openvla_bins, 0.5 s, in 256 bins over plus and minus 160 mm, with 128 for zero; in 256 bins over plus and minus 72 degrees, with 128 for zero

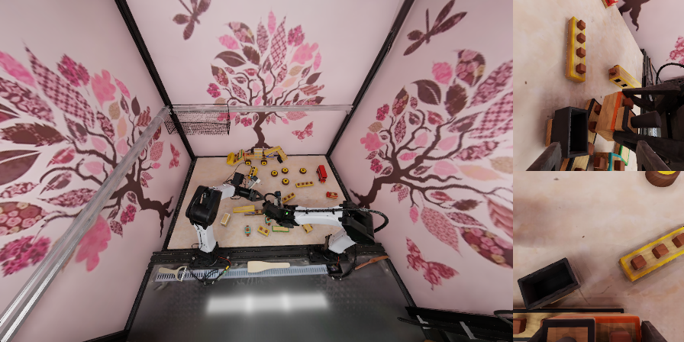R 117 219 858, -3 -6 100, 100 -4 3, 63. L 29 163 878, 91 32 25, 28 -6 -96, 54. Camera 871, 0 -64 -77

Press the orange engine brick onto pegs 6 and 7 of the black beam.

128 132 133 128 128 128 61 128 128 128 128 128 128 148
